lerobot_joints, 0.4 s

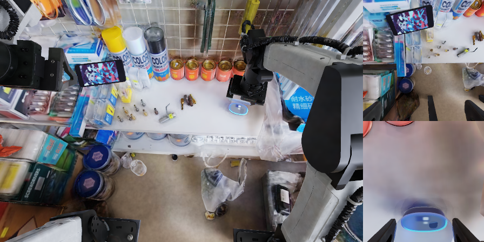R joints 9 120 90 -52 1 21, 425 -166 43, 14 0 -99, -21 -98 -3, 67. L joints 12 77 98 -85 5 12, 271 273 313, 45 1 -89, 0 -100 -1, 94. Camera 57 -7 575, 46 7 -89, 7 -100 -4
{"right_j1.pos": 8.9, "right_j2.pos": 120.5, "right_j3.pos": 90.4, "right_j4.pos": -52.0, "right_j5.pos": 1.3, "right_j6.pos": 21.4, "right_grip.pos": 71, "left_j1.pos": 12.3, "left_j2.pos": 77.1, "left_j3.pos": 98.5, "left_j4.pos": -84.9, "left_j5.pos": 5.3, "left_j6.pos": 11.6, "left_grip.pos": 100}

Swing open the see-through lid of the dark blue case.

{"right_j1.pos": 8.9, "right_j2.pos": 120.9, "right_j3.pos": 90.8, "right_j4.pos": -57.4, "right_j5.pos": 0.7, "right_j6.pos": 21.2, "right_grip.pos": 69, "left_j1.pos": 12.3, "left_j2.pos": 77.1, "left_j3.pos": 98.5, "left_j4.pos": -84.9, "left_j5.pos": 5.3, "left_j6.pos": 11.6, "left_grip.pos": 100}
